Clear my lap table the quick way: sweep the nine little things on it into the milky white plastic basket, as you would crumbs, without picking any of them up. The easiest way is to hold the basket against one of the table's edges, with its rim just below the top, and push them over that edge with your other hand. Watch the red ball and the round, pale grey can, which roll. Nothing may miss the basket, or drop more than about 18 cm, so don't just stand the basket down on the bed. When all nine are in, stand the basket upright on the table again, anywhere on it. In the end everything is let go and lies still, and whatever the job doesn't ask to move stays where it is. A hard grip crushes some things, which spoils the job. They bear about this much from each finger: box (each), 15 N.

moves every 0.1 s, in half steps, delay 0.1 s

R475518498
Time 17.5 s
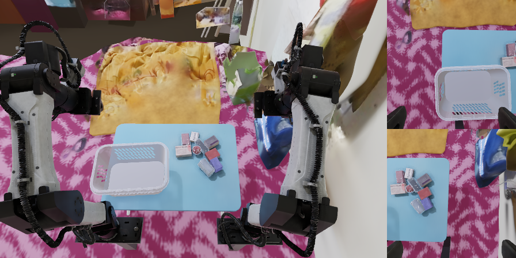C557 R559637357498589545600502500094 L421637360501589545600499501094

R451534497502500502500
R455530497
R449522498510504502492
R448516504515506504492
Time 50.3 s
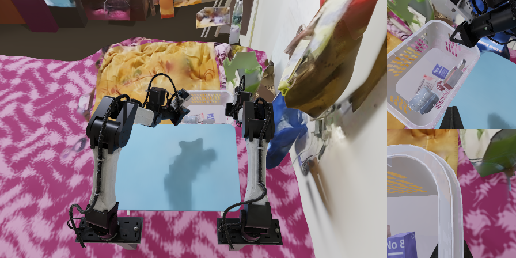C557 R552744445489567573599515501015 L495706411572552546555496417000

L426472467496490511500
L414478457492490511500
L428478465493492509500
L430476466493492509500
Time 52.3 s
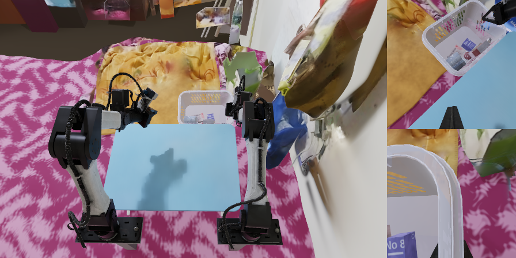C557 R552744445489567573599515501015 L462699404558559557571498429000

L498492474494504503500
L498492474494504503500
L499492478
L500500484
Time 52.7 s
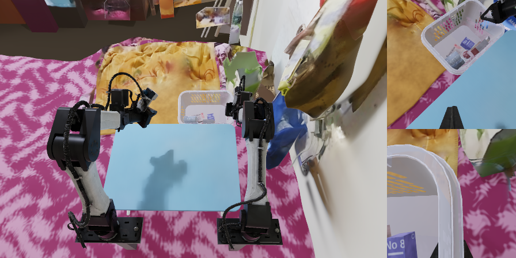C557 R552744445489567573599515502015 L462698403558559556570499429000

L500506488
L501510492
L501504496
hold
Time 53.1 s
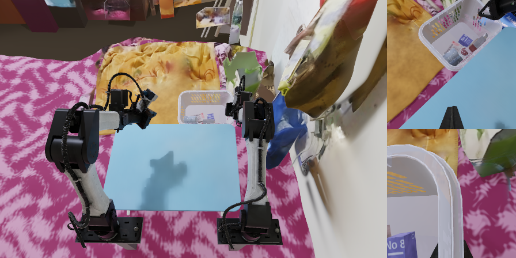C557 R552744445489567573599515502015 L462698401558561554570498428000

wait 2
R491474522
R482448543
R470410557498502500490
R458376565496502501490
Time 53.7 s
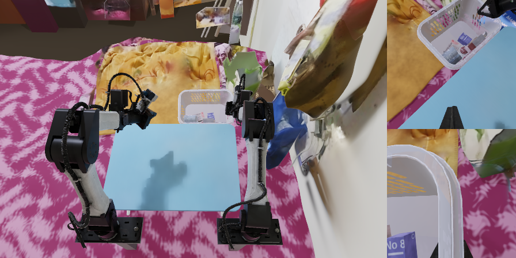C557 R552741448489567573599515501015 L462698401558561554569497428000

R450362546490502502490
R449354526484502500490
R463350498482502499490
R478348477479504497490
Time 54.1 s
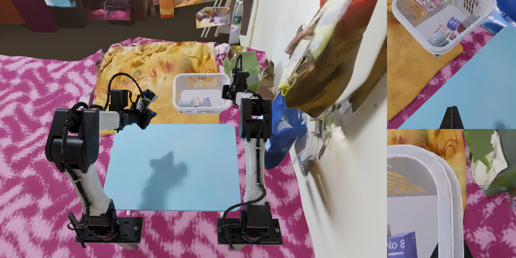C557 R545722457487567573599516502015 L462698400558561554569497428000

R495364440477504497490
R503378415477504497490
R504418396479504497490
R503458388479504497490
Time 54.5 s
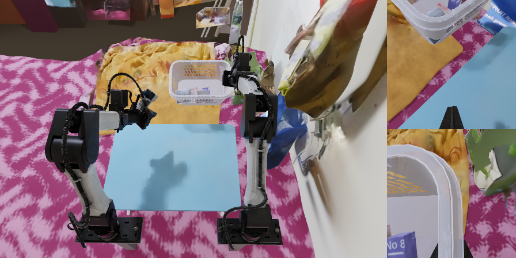C557 R543698451487570570599517501015 L462698400558561554569497428000

R505492390479504495490
R504514424481502495490
R505520428483502497490
R505514426487502496490
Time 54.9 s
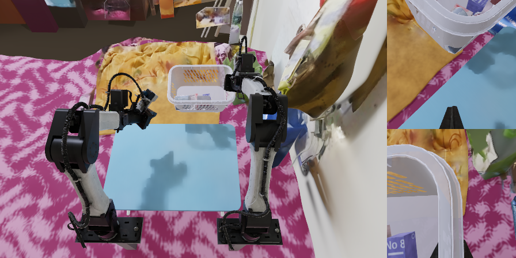C557 R543694436487575565599517499015 L462698400558561554569497428000

R504510406489502496490
R504496437495502497490
R504492447499502496490
R504498447499502496490
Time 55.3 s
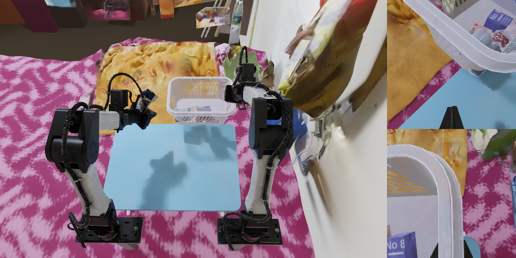C557 R543697423488579560599517498015 L462698400558561554569497428000

R504514422495502497490
R503514439493500497490
R503516441493500497490
R505516439495500497490
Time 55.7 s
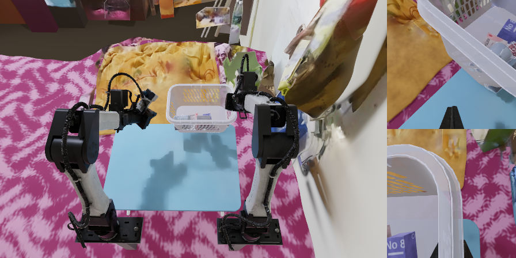C557 R543698412488580559599517497015 L462698401558561554569497428000

R504522418493500497490
R504518437493500497490
R503516441495500497490
R505518439
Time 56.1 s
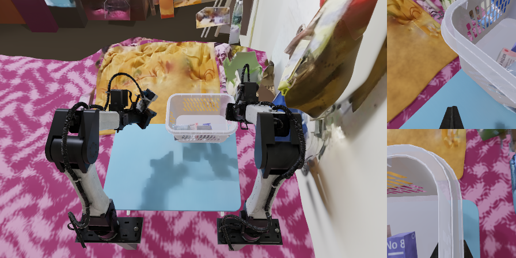C557 R543700401488581557599517497015 L462698401558561554569498428000

R504524420495500497490
R505534428493500497490
R504538449495500497490
R504544473
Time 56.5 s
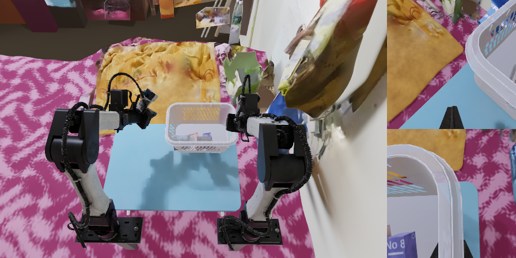C557 R543703389488582556599517497015 L462698401558561554569498428000

R502548488
R504544497
R504546501
R503554495493500497490
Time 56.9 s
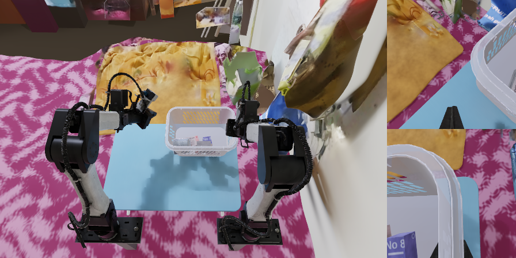C557 R543705388488580559599517497015 L462698401558561554569498428000

R504558489487500496490
R504562485485500496490
R504560485485500496490
R504562485485500496490
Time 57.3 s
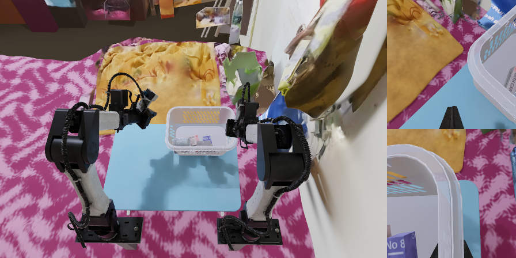C557 R543707389488579561599517498015 L462698401558561554569498428000

R505564483485500496490
R505562483485500496490
R505556483485500496490
R503550483485500496490
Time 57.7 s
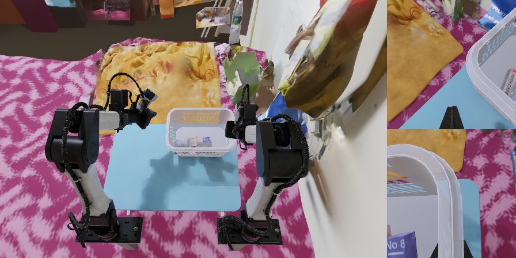C557 R543710389488579561599517498015 L462698401558561554569498428000

R503546483485500496490
R503546481485500496490
R505548481485500496490
R505546481485500496490
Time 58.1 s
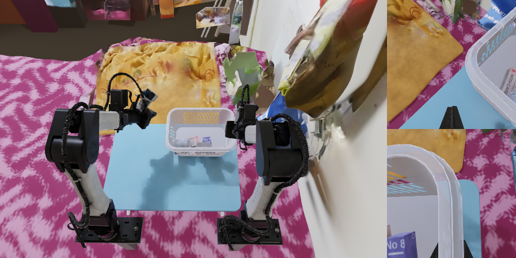C557 R543710389488578561599517498015 L462698401558561554569498428000

R505542481485500496490
R504528485490500498490
R502514490493500497490
R503514491493498497490
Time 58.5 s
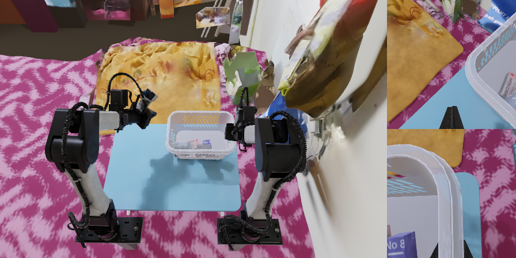C557 R543714388488581558598517496015 L462698401558561554569498428000

R503512491495498497490
R503512491495498497490
R503508491
R503508493
R503508493
R501508494
R501506494
R503506493
R501506494
R501506494
R501506494
R501504494
R501504494
R501504494
R499504494
R499504494
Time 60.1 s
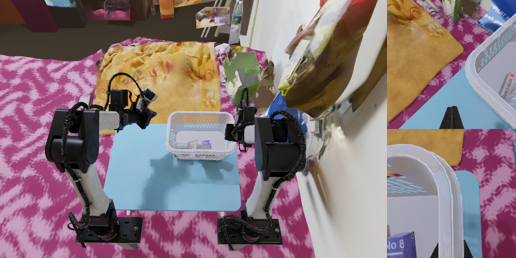C557 R543715388488581557598517496015 L462698401558561554569498428000

R501504494
R499504494
R501504494
R501504494498500498540 L500500500500500500540
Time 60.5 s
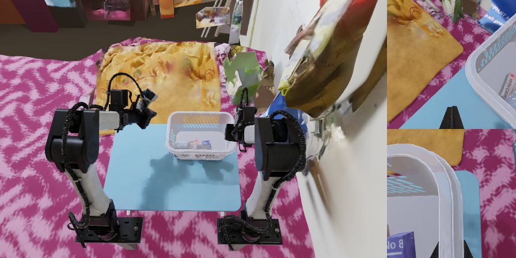C557 R543715388488581557599517497015 L462698401558561554569498428000

R501504494498500500540 L500500500500500500540
R500502498498504502530 L500500500500500500540
R500492512503508506500 L500500500500500500516
R500486516505510505500 L500500500500500500509
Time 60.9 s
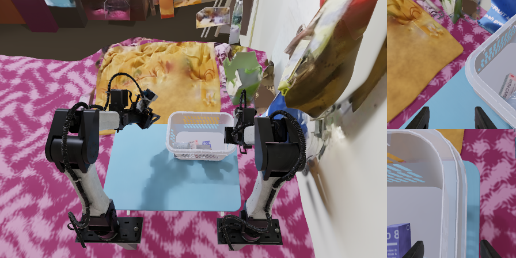C557 R543717385488584553599514500054 L462698401558561554569498428050

R500486516507510505500
R500486516507508505500
R499486516507506505500
R502456516507504503500
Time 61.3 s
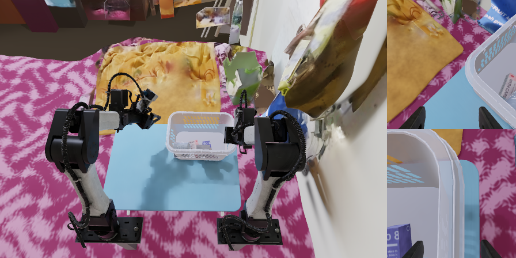C557 R543717385489584553599515498054 L462698401558561554569498428055

R509428517507502503500
R510416515506502501500
R511396506508500501500
R515396492
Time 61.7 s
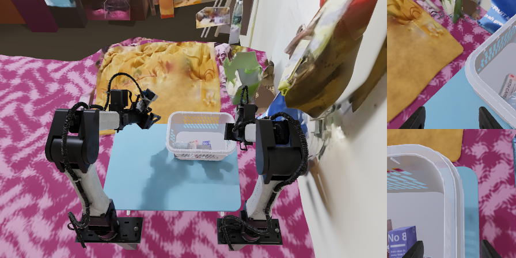C557 R544711387489583555599515497054 L462698401558561554569498428055

R517408481
R515418479
R507444483
R505454479
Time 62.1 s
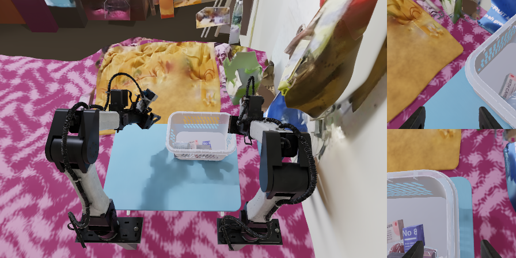C557 R546699386490582557599516495054 L462698401558561554569498428055

R505458477
R505452477
R503448483504494499500
R502452486504494499500
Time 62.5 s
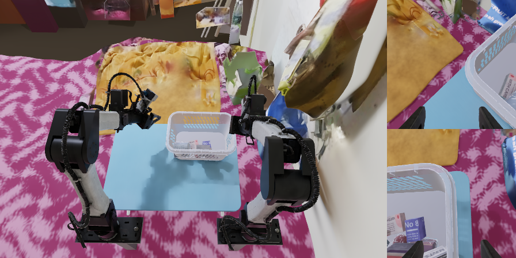C557 R547696382490583554599515494054 L462698401558561554569498428055

R502456488504494499500
R502458490504494499500
R504454489506494499500
R503456493508492501500
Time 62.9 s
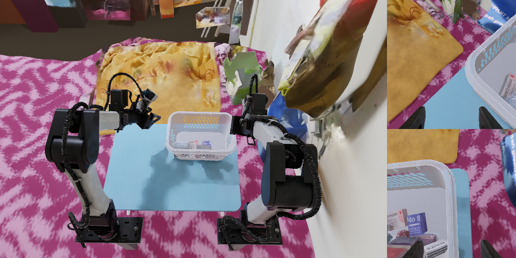C557 R547694380491584553599515493054 L462698401558561554569498428055

R501460496508492501500
R500466498506492501500
R498470498506492501500
R496470501506492501500
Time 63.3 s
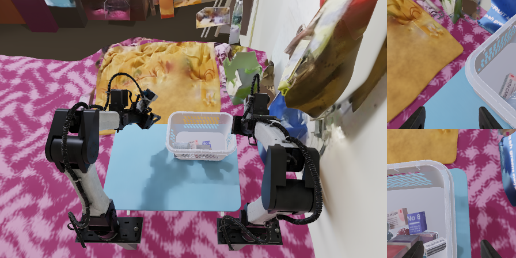C557 R547692379491584554599515493054 L462698401558561554569498428055

R496468503508492501500
R496470503506492499500
R498480502504494499500
R498492500
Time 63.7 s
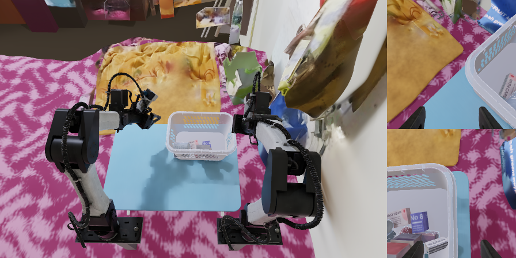C557 R547689380489582556599516496054 L462698401558561554569498428055

hold
R500504498
hold
hold
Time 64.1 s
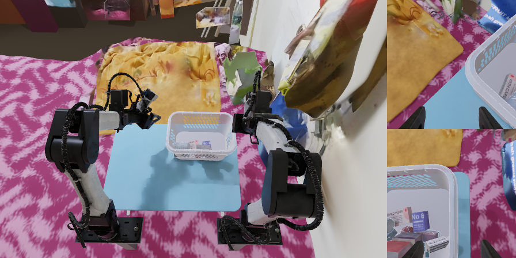C557 R547688379489582555599516497054 L462698401558561554569498428055

hold
hold
hold
hold
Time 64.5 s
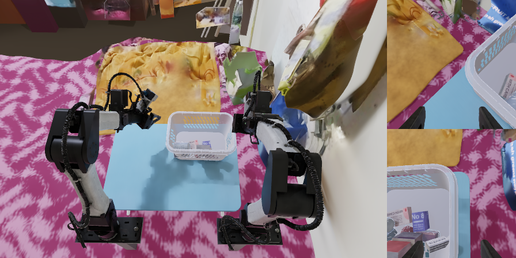C557 R547688379489582555599516497054 L462698401558561554569498428055

hold
hold
hold
hold
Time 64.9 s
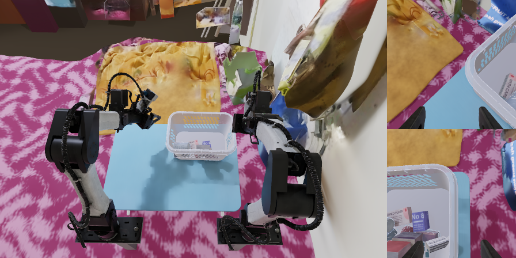C557 R547688379489582555599516497054 L462698401558561554569498428055

hold
hold
hold
hold
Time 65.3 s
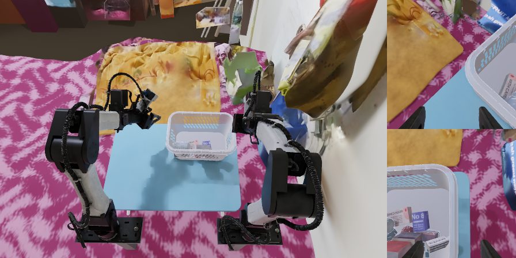C557 R547688379489582555599516497054 L462698401558561554569498428055

done
